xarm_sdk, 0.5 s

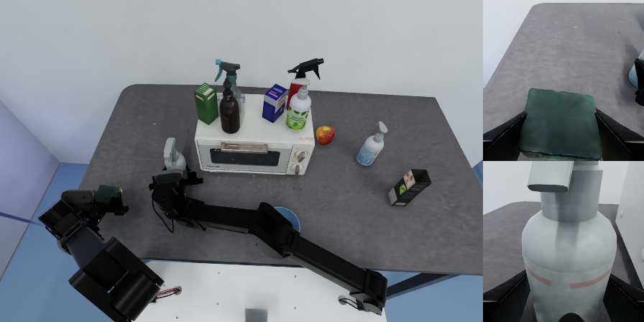R 383 273 50, 97 17 -19, 17 -99 -1, 63. L 249 448 95, 87 1 -49, 1 -100 0, 58. Camera -125 41 845, 56 1 -83, 3 -100 1
right.set_servo_cartesian([382.7, 272.6, 49.7, -177.4, -79.2, 7.3])
right.set_gripper_position(580)
left.set_servo_cartesian([249.0, 448.4, 95.5, -179.7, -60.4, 0.5])
left.set_gripper_position(532)

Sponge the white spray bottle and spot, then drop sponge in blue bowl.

right.set_servo_cartesian([383.7, 267.5, 46.6, -180.3, -79.4, 8.2])
right.set_gripper_position(208)
left.set_servo_cartesian([248.9, 448.5, 95.5, -179.6, -60.4, 0.4])
left.set_gripper_position(168)
